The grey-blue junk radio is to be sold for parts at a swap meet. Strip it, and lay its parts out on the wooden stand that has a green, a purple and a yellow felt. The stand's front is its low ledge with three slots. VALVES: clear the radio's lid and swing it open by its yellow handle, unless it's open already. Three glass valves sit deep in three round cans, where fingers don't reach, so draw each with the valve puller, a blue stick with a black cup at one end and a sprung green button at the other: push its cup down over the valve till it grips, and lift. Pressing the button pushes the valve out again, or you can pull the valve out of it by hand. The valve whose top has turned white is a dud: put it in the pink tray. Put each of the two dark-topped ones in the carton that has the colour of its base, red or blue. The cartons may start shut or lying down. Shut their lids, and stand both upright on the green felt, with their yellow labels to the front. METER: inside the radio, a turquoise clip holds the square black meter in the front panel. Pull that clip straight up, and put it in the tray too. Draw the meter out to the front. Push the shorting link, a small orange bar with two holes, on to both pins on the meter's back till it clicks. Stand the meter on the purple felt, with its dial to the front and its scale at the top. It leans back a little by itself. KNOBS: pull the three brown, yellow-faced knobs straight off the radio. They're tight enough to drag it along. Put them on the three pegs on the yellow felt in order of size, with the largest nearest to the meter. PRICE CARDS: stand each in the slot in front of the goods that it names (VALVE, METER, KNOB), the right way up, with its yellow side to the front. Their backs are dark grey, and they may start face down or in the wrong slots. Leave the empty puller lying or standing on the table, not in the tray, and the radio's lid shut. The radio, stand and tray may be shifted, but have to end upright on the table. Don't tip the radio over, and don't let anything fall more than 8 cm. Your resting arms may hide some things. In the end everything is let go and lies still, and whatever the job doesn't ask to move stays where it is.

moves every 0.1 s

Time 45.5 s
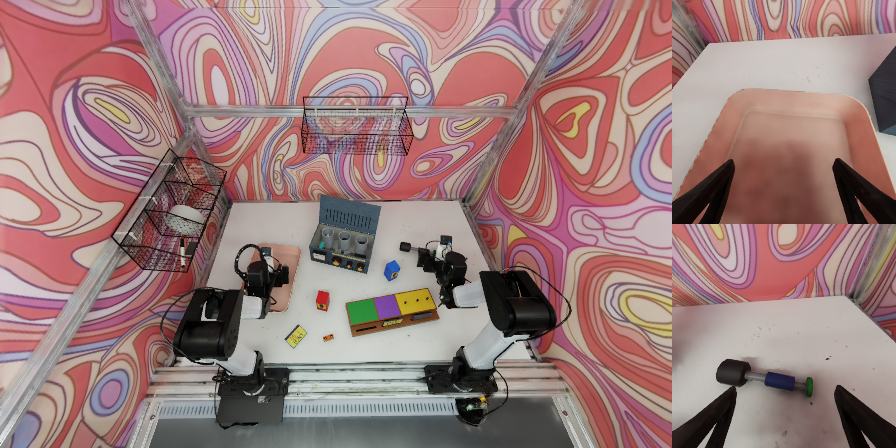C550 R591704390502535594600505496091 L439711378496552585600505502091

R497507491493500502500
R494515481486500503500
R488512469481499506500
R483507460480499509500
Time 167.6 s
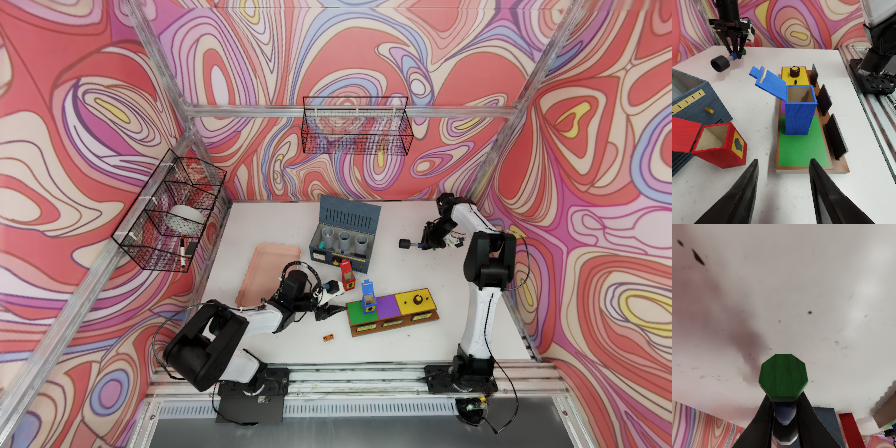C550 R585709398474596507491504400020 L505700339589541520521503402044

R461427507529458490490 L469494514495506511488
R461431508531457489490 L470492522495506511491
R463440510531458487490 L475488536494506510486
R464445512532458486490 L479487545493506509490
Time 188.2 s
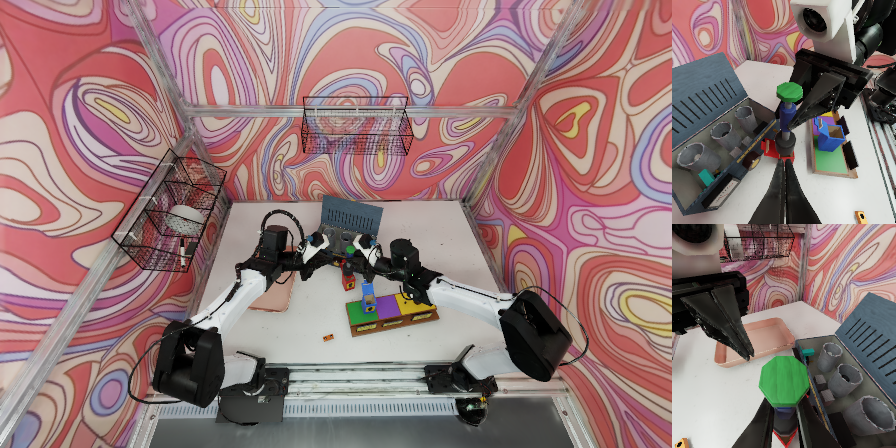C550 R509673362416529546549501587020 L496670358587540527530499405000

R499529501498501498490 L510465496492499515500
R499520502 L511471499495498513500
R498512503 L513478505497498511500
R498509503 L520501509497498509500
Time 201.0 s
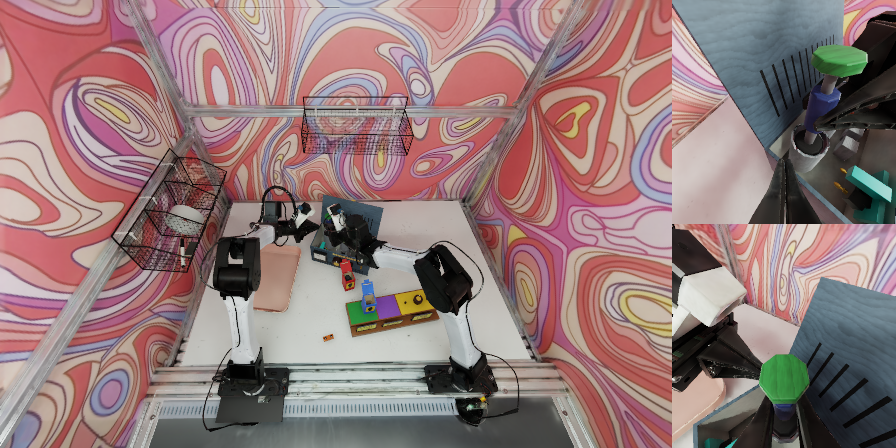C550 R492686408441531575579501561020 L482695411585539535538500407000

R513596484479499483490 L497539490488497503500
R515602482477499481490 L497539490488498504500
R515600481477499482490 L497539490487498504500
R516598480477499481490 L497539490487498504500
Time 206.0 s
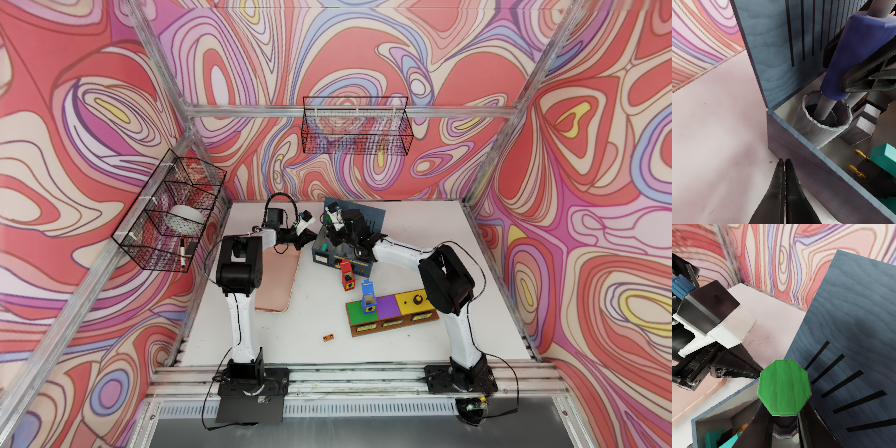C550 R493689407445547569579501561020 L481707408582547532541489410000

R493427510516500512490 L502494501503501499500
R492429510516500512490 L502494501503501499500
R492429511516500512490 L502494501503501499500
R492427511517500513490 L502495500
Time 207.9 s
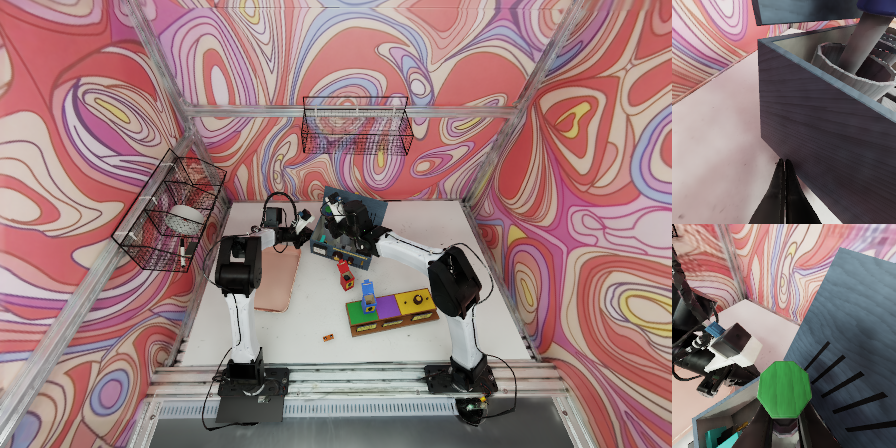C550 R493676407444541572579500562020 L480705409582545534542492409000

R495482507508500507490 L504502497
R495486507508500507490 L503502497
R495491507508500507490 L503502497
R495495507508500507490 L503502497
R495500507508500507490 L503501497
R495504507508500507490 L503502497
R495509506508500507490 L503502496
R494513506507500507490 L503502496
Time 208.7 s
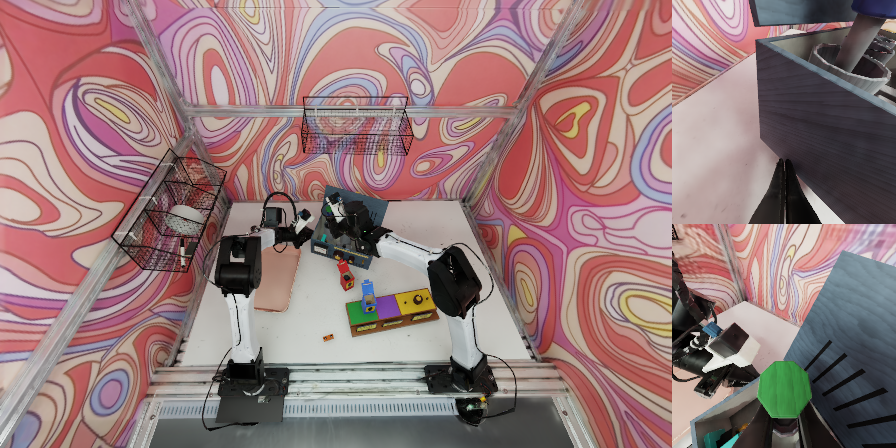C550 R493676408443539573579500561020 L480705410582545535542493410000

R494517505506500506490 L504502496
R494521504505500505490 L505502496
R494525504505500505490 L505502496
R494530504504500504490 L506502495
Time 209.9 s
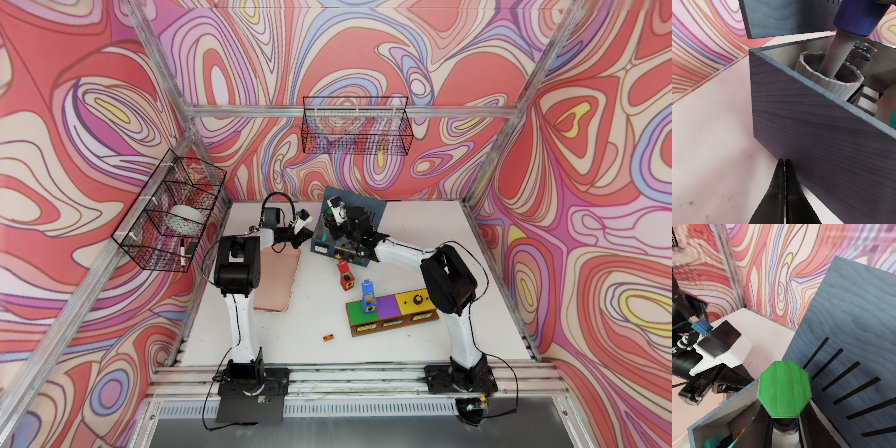C550 R493679410442532575579500561020 L477706410580547536544493411000

R495533496 L512498494499504497500
R495533496 L512498494499504497500
R495533496 L512498494499504497500
R495533496 L512498494499504497500
R495534497 L509498495500504497500
R495535497498499499490 L507498496501504497500
R494536498497499499490 L504498496502503496500
R494537498496499499490 L502497497503503496500
R494537499496499498490 L500497498503503496500
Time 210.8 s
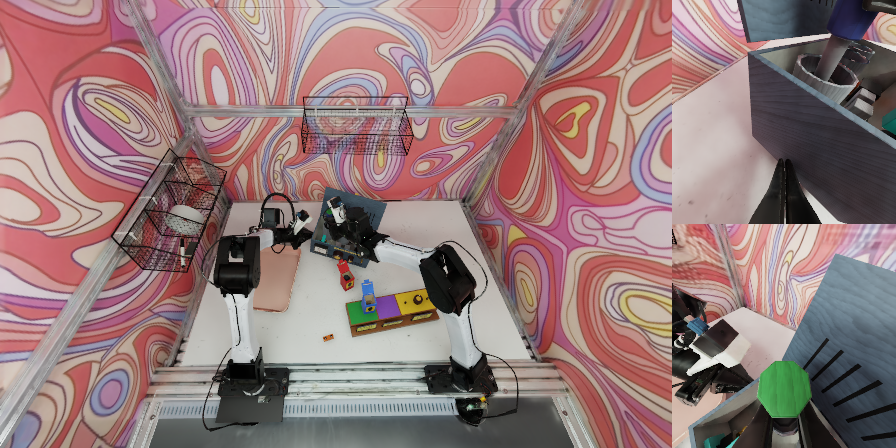C550 R493680410442532575579500561020 L477706410581547536544493410000

R494535499495499498490 L498496500504502496500
R494536499494499498490 L496495502505502496500
R494537499494499497490 L494495503506501496500
R494538500493499497490 L492495504506501496500
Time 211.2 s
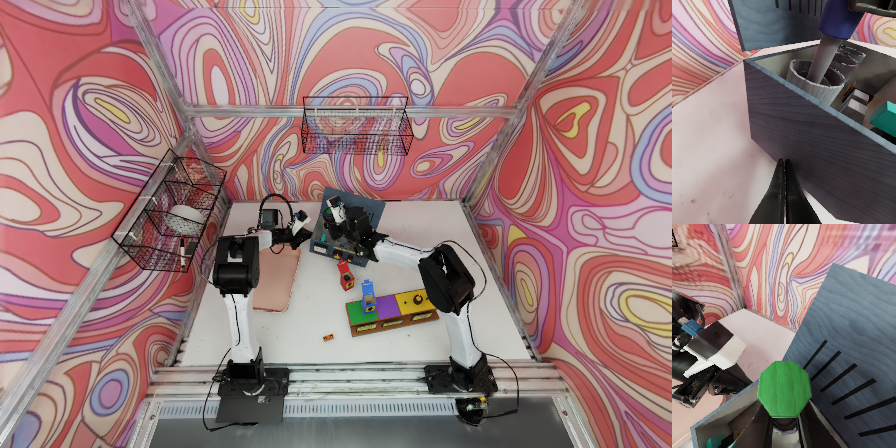C550 R492680411442531575579501561020 L476706410582544537543494410000

R495540499492499496490 L491496505507500497500
R496541499492500496490 L490496505507500497500
R497543499491500495490 L489498506507499498500
R498544499491501495490 L488496507506499498500
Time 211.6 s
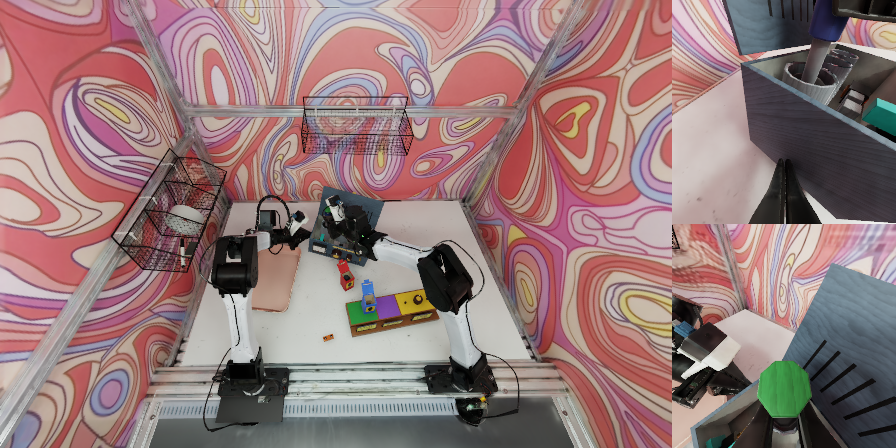C550 R491680412441531574579502562020 L475705410583541537543496410000

R498545499490501494490 L486495508507498498500
R499547499490501494490 L487488508506498499500
R500548499490501493490 L488481508505497500500
R501551497489500493490 L490473508504497500500
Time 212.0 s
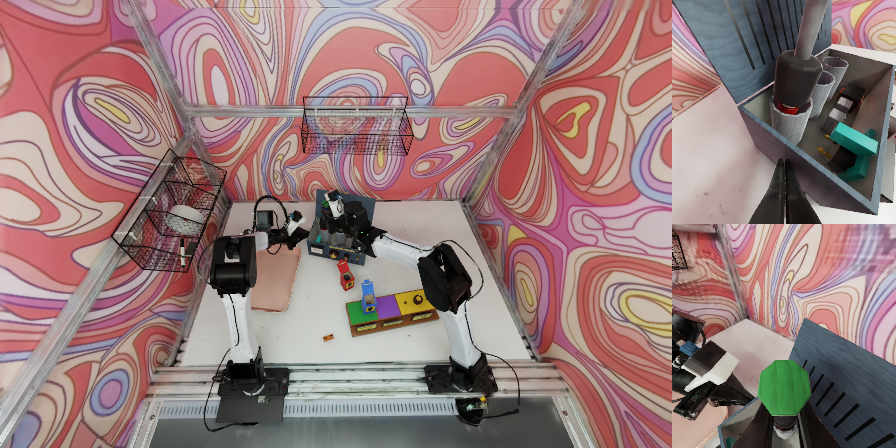C550 R489671414439523576578502562020 L473704410584539538542496410000

R503569493486500490490 L493464507505498500500
R508595489479501484490 L492467509506498501500
R511609488475502481490 L492474511506497501500
R511612488474502480490 L492482513506497501500
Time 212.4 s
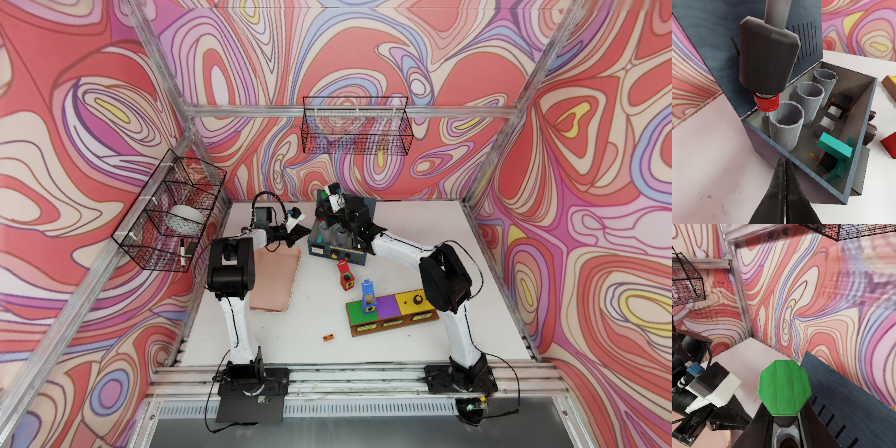C550 R487664415437514577578503563020 L474698409585538537541496409000

R512611488475502480490 L491487513505496502500
R512607489476502480490 L491488513505496502500
R511595489478501482490 L491488513505496502500
R511592489477501481490 L491489512505496502500
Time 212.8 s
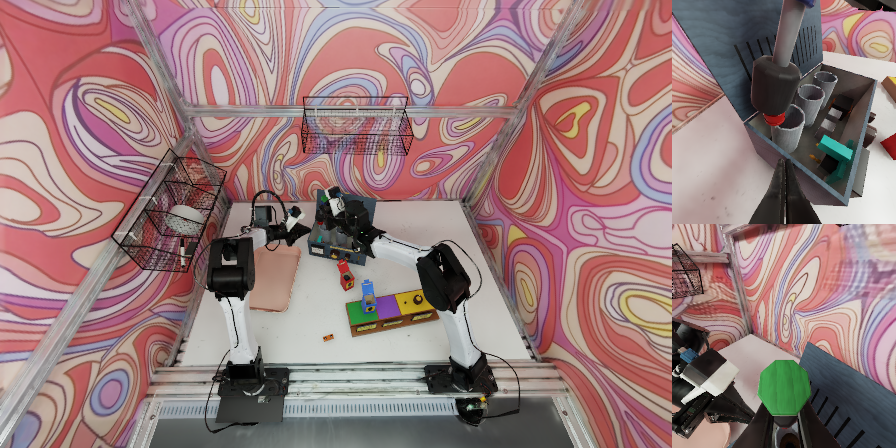C550 R487667415437514577578503563020 L474697409585537537541497409000

R511591489477501481490 L491492510504496502500
R511591489476501481490 L492497508503496502500
R511591489476501481490 L493501507502497502500
R511591489476501480490 L495503506501497502500
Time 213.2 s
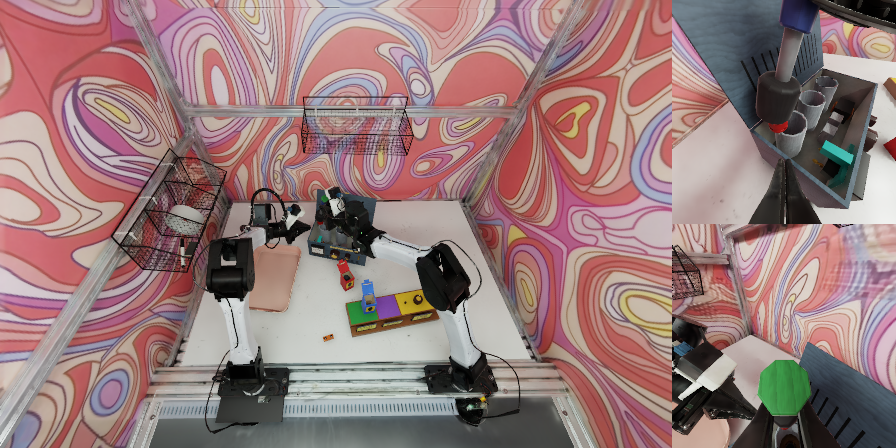C550 R487667415437514577578504563020 L474694410585536538541500409000

R511591489476501480490 L495503505500497502500
R511591489476501480490 L496504503
R500500500500500500490 L500500500500500500500
L500500500
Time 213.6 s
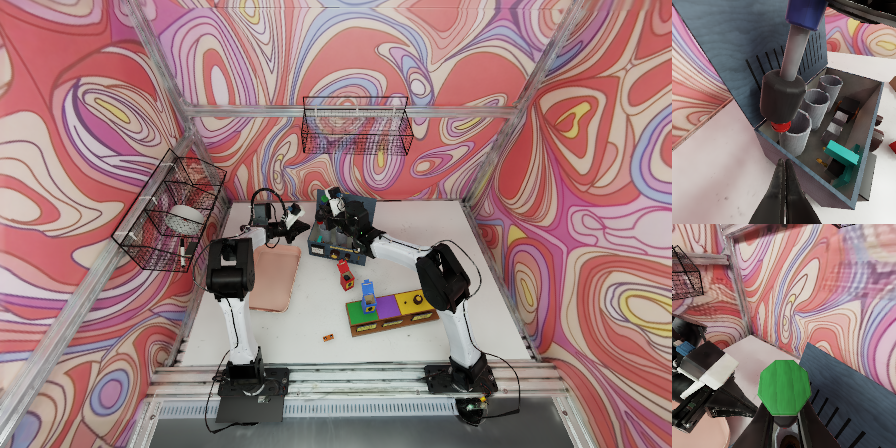C550 R487667415437513577578504563020 L473695411584537540543501410000

R500503500
R501504499
R501506499497500498490
R501507499497500497490
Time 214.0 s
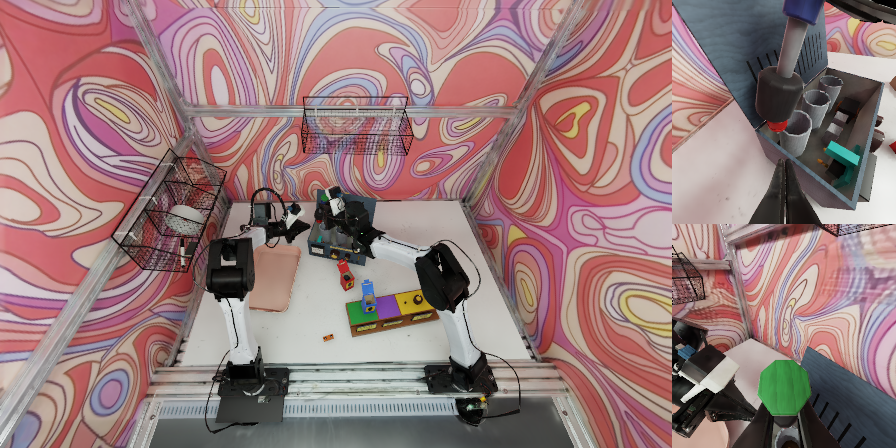C550 R487666415437511577578504563020 L473694412584537540543502410000

R501508499497500497490
R501508499497500497490
R503507497493500494490 L500496492499497500500
R504506495489500491490 L499491485499494500500
R505494494489500491490 L499483464498490501500
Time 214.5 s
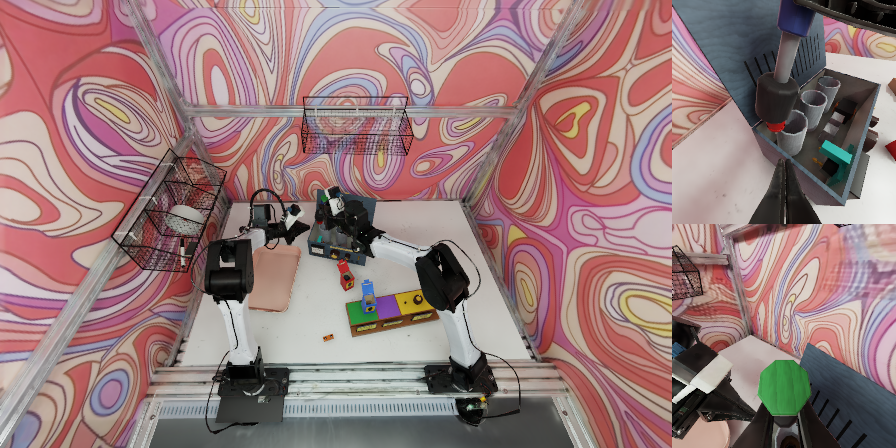C550 R487667415437515577578504563020 L473693408583537542545500411000

R506487493488500490490 L498475450497487502500
R502482486490496491490 L496469439497486502500
R498476480493493492490 L492467436498486502500
R488474467496485491490 L486474435496487502500
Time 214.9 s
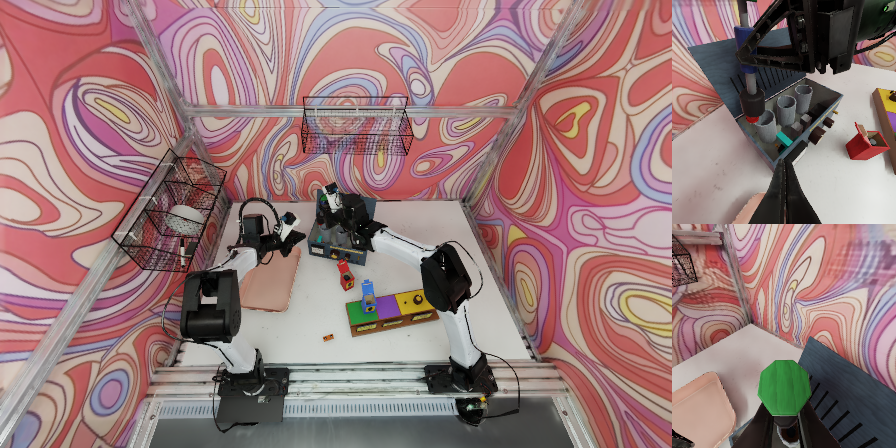C550 R487667413438528573577504564020 L471680388577538552555502417000

R479473456499477491490 L481481433493487501500
R468473438500467490490 L475489432489486500500
R461473425500460490490 L470495431486486499500
R457474417500456491490 L469496432487488498500
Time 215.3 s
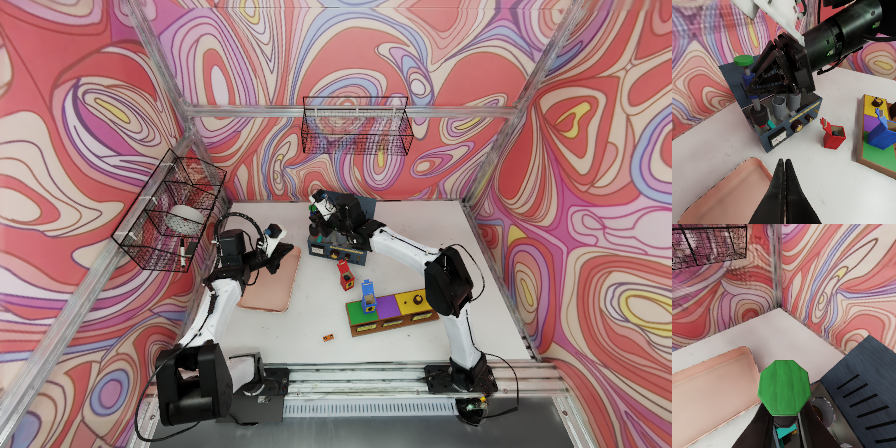C550 R477668399424539552556499583020 L463667367569537563566504425000

R457472416501455494490 L470496432488491498500
R460476417500456497490 L473499437490494497500
R457487410497453498490 L477501442491497496500
R457501412497454498490 L481499452493499496500
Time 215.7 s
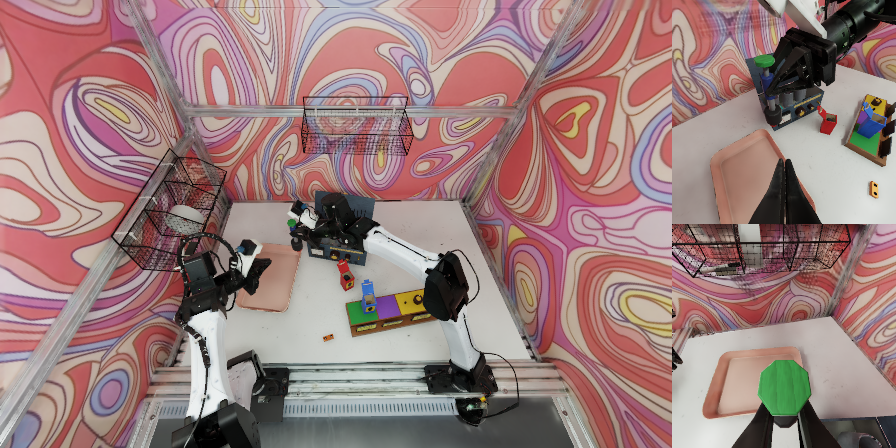C550 R462661376410540518518497598020 L449661351558538572577503436000

R460514420496457498490 L484493460496500496500
R466523432496462498490 L489494467497501496500
R469524438496465499490 L492496472497501496500
R475526448497471501490 L496499478497502495500
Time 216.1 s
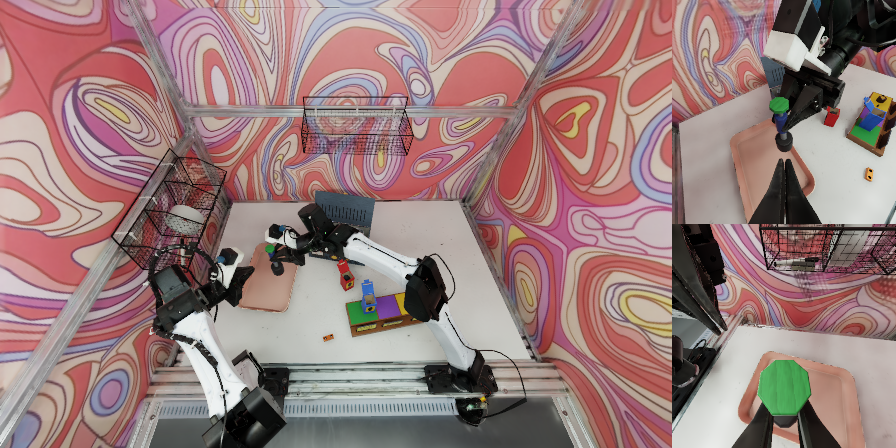C550 R449668357410541485483499599020 L441656342552539576581506442000

R479528455497476501490 L498500483497502494500
R488531469497482501490 L501500489498502494500
R492531481499488502490 L502498493499502494500
R499525490499492502490 L504498495499502494500
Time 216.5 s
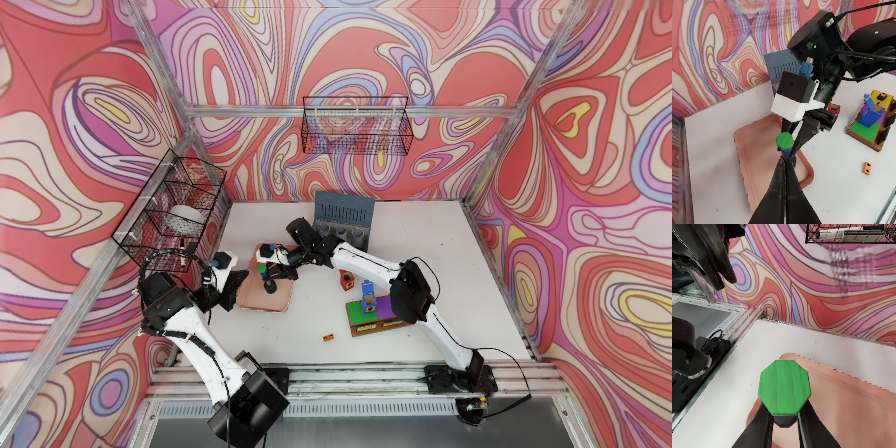C550 R443678348413541471469502595020 L438656340550540577582507443000

R503521493498494501490 L504499497498502493500
R503513494498495501490 L505501498498502493500
R503508494498495501490 L506501498498502493500
R504505494498496500490 L505501498498502493500
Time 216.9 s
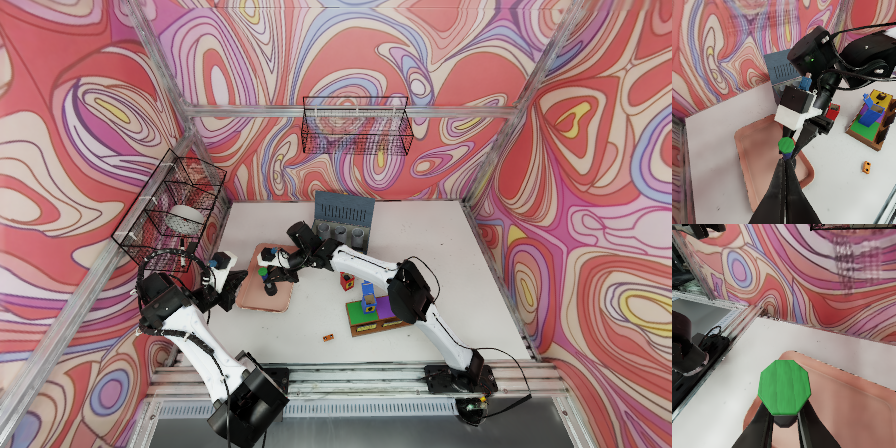C550 R443682348413540470468501595020 L438655339551540576582506443000

R504505494498496500490 L505501498498502493500
R504505494498496499490 L504501499498501494500
R504504494498496499490 L503500499499501496500
R504504495498497499490 L502500499
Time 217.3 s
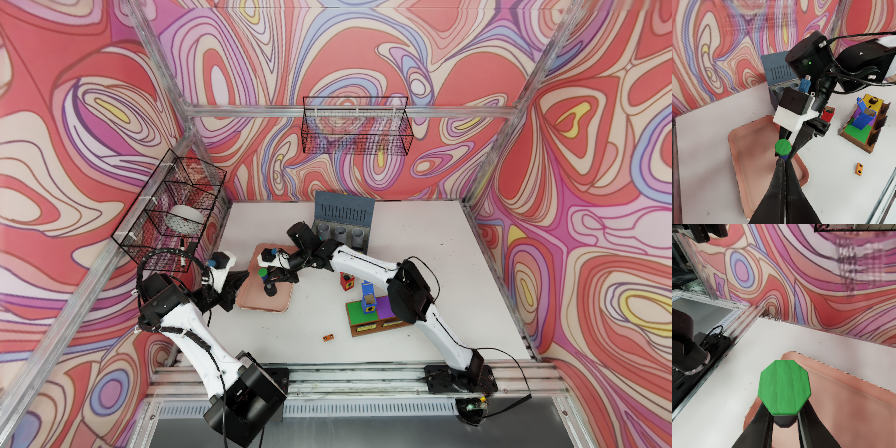C550 R443682347414539468466500594020 L439656339554538575581501441000

R504504497498498499490
R503505498498499498490
R503504499
R502502500
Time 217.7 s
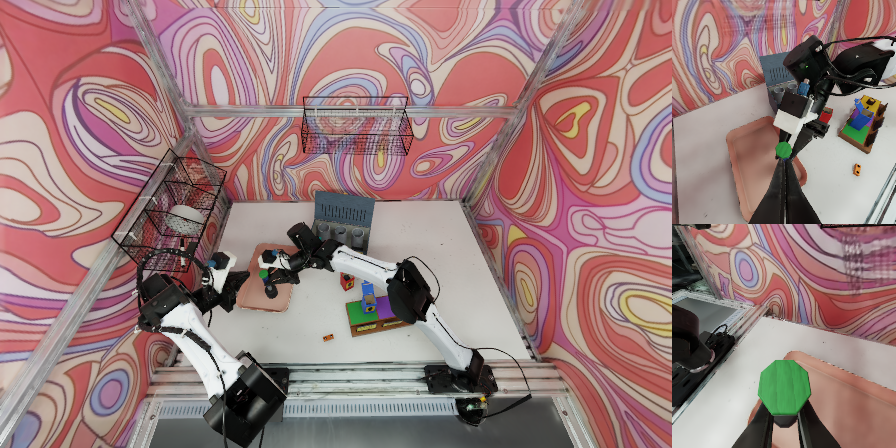C550 R444683346415540466464502593020 L439655339554538575581501441000

hold
hold
hold
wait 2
L499501506501498500500
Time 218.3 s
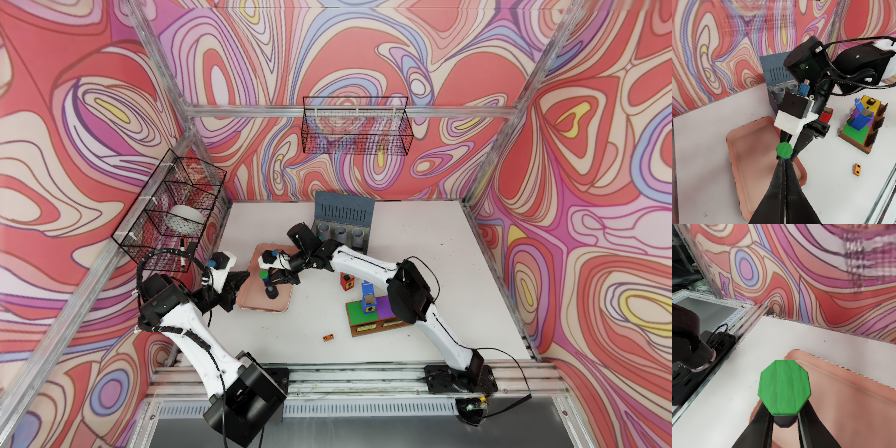C550 R444684346415540466464503593020 L439655339554538575581501441000

L497501512501497500500
L500506517501496500500
L504510520501496500500
L506513520500496500500
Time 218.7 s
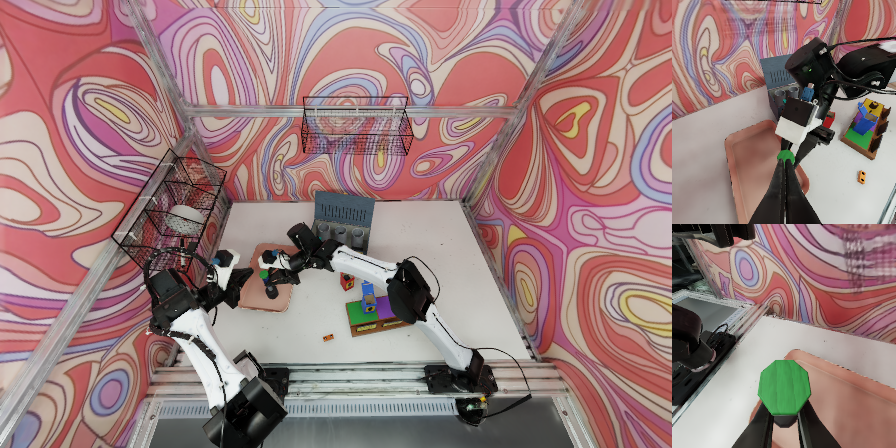C550 R444684346415540466464503593020 L442657342555535576581500441000

L503513520500496502500
L501514519500496502500
L501515518501496503500
L499522514501496504500
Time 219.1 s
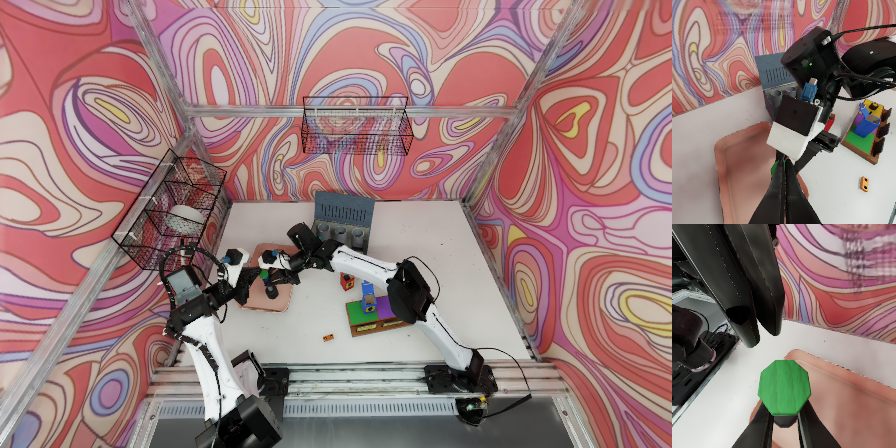C550 R444684346415540466464503593020 L445661345557535575580499440000

L496527511501496505500
L494531507500496505500
L495534504498496504500
L496531503497496503500
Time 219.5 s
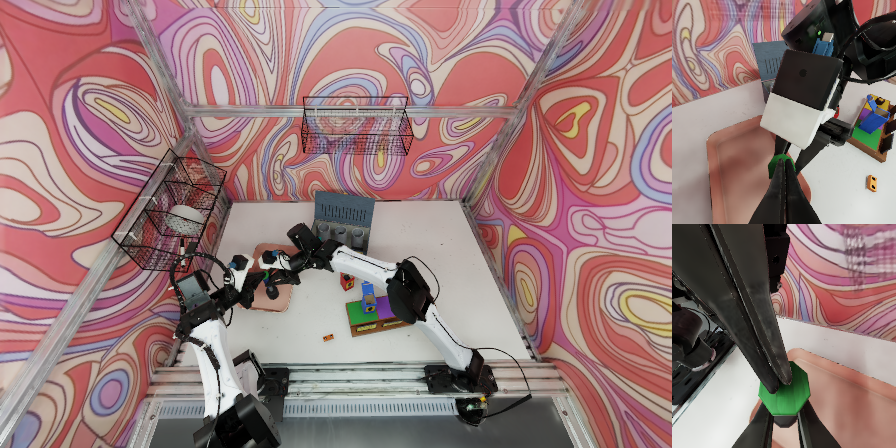C550 R444685346415541466464504593020 L446671346556536574580498440000

R499497501 L496529502496496503500
R498491501501500503490 L496522502496496503500
R498488501502499504490 L496518502496496503500
R498486500502499505490 L496516501495496502500
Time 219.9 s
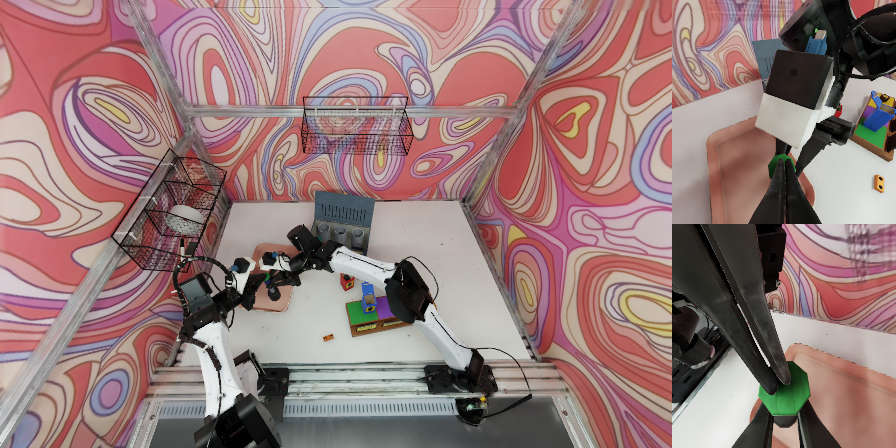C550 R445687346416543466465505594020 L446673347556535575580500440000

R498486500502499505490 L496516501495496502500
R497487500502499505490 L496516501495496502500
R498487499501499504490 L496516500494496502500
R499488499501499503490 L496515500494496502500
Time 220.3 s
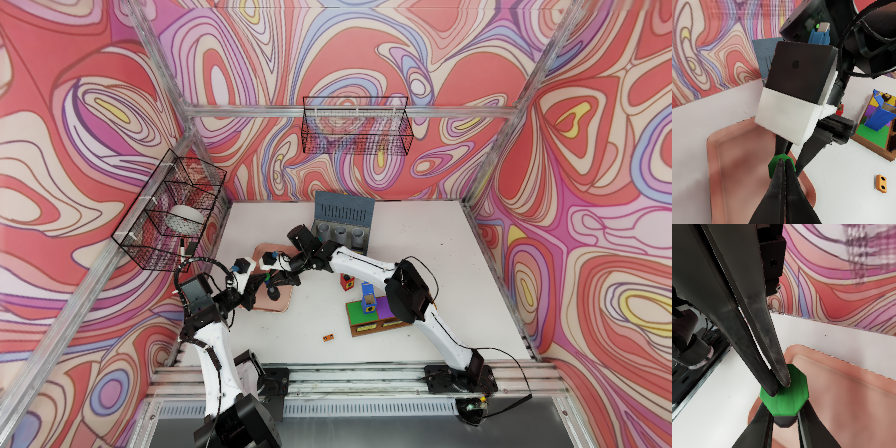C550 R444687346416542467465504594020 L445674347556536575580500441000

R499488499501499503490 L496512500495496501500
R499489499501499503490 L497510500496497501500
R501492499 L498504500497498500500
R501494499 L498504499498498500500
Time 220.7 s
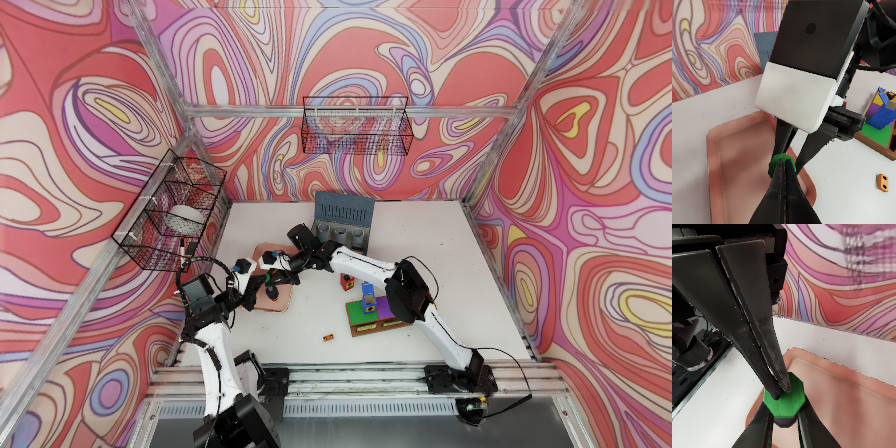C550 R444686347415540466464503593020 L445676347554537575581499442000

R501494499 L499504499
R501494499 L499504499
R501494499 L499504499
R501494499 L499504499
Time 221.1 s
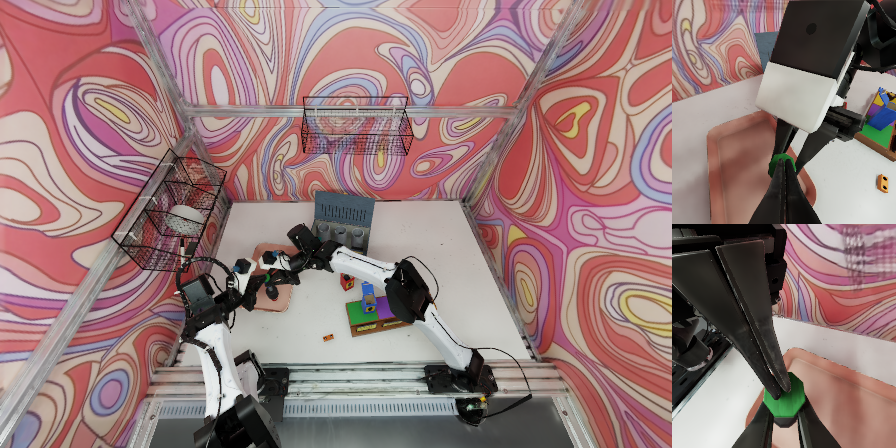C550 R444686347415540466464503593020 L445676347554537576582499442000

R501494499 L499504499
R501494500 L499504499
R501495500 L499504499
R501494500 L498504500
R500494500 L498504500
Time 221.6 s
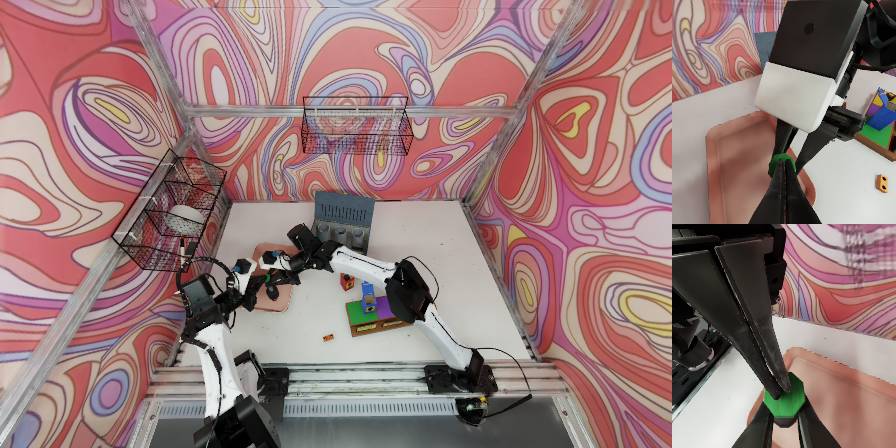C550 R444686346415541466464504593020 L445676347554537575582499442000

R500494499 L498504500
R500495500 L498504500
R500495500 L497504500
R499495500 L497504500
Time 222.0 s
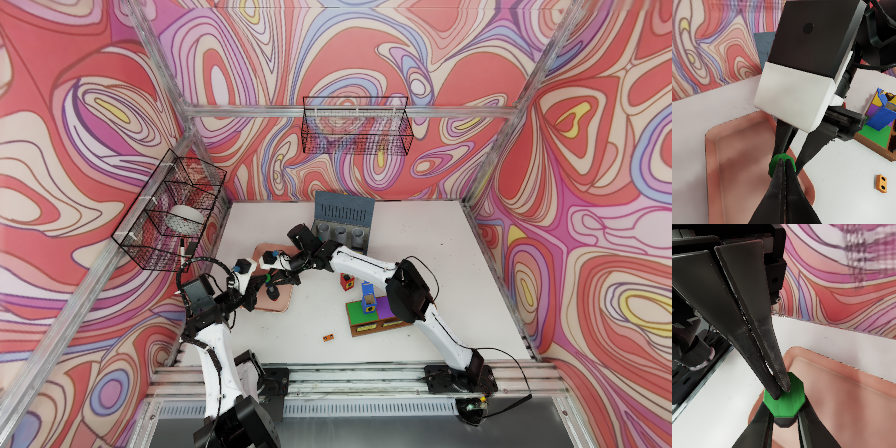C550 R444686346415541466465504593020 L446676347554537575581498442000

R499495501 L497504500
R499495500 L497504500
R499495500 L498495499497499501500
R499495501 L500486497497499500500
R499496500 L500473496498500500500
L500465496499501501500
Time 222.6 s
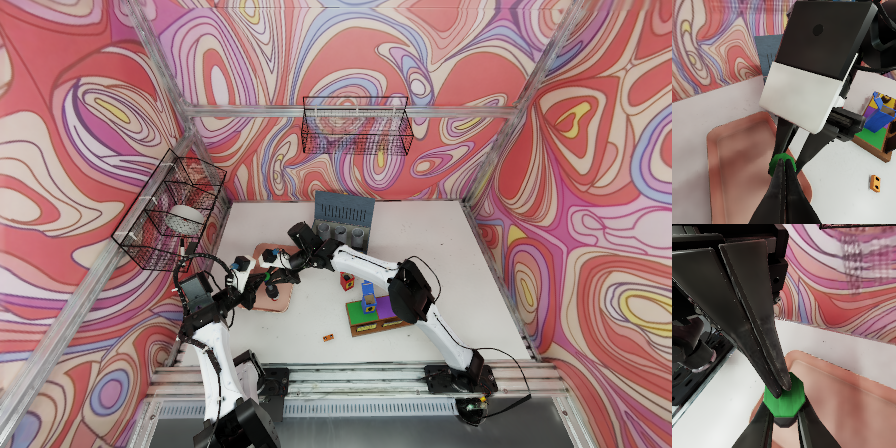C550 R444681346414539466464501593020 L446671346554538575582497442000

R500500500499500498490 L498466492501502501500
R502503500496500494490 L498469488502504501500
R503502501496501492490 L497473483503505501500
R503500501496501491490 L498477479503505500500
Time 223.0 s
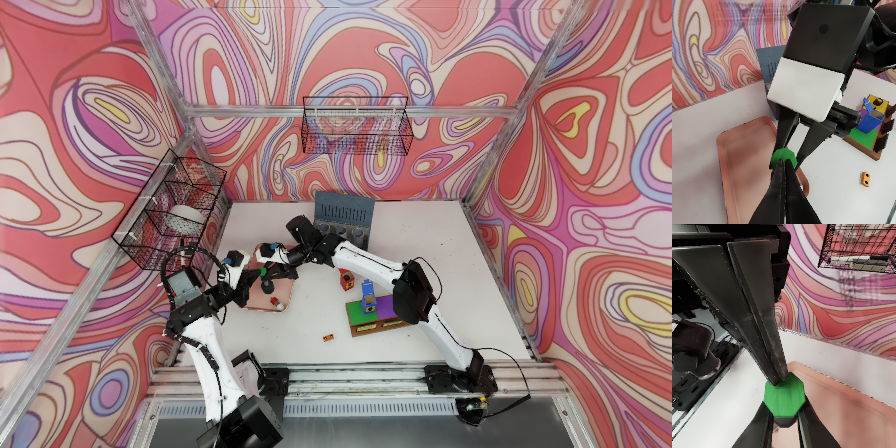C550 R444672345414537466463499593020 L444662344555538575581500441000

R502505503497501493490 L496482477501504500500
R500509507498502494490 L495486477
R499523506497501494490 L496484480500503499500
R500542504494502489490 L497473484506504501500
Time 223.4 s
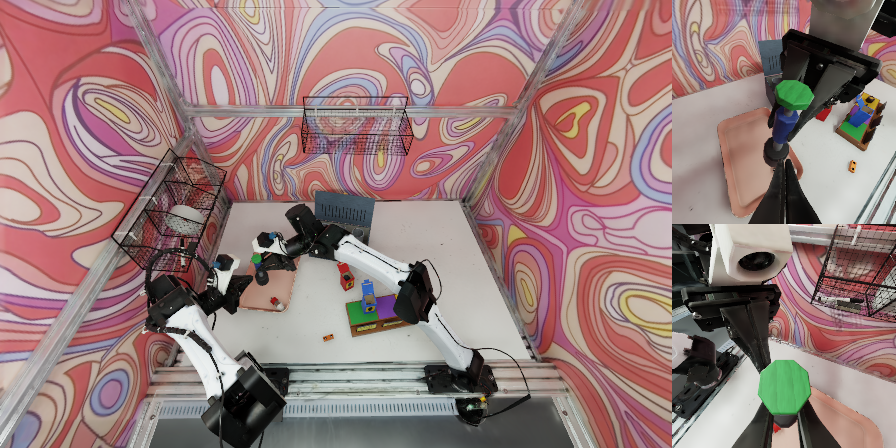C550 R443659345411532466462493592020 L439661338554543572582494443000

R501553504493502486490 L496470489510503504500
R501555505493503486490 L494471494512503505500
R501554505493503486490 L497474497511502503500
R501555505493503486490 L498476498508501500500
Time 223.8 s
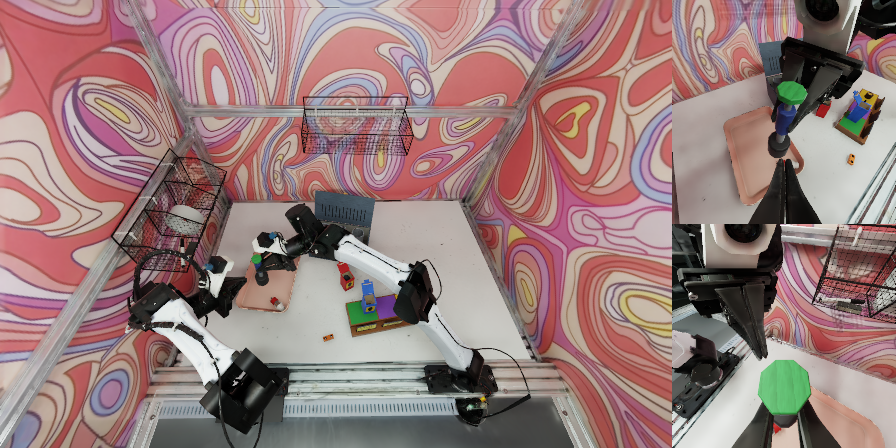C550 R444659345412532466462493592020 L437658336554543572581497441000

R500554505493503486490 L500478500508500499500
R500551505494503487490 L500480501508500499500
R499545506495503489490 L500481502508499500500
R500532504497502493490 L500481503509499500500
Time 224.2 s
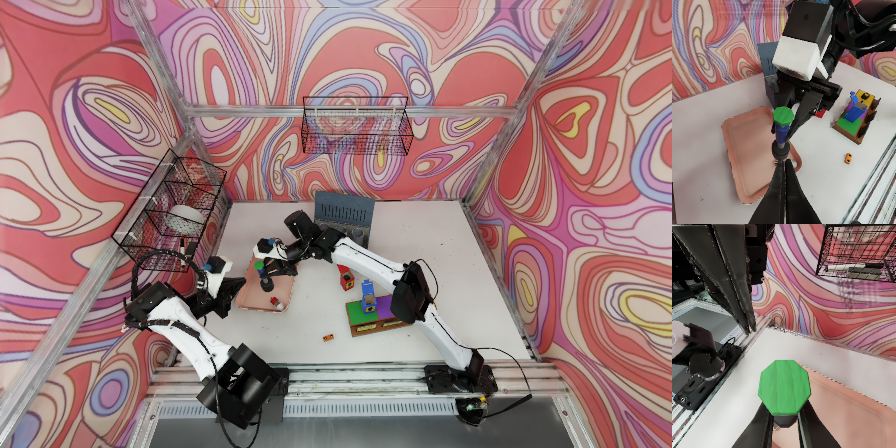C550 R444671346415539465463502593020 L437658335555543572581496441000

R500513503499501497490 L499481504509499500500
R500497502 L499481504509499501500
R499490501502500503490 L499482504508499500500
R498490501502500503490 L500485504507499499500
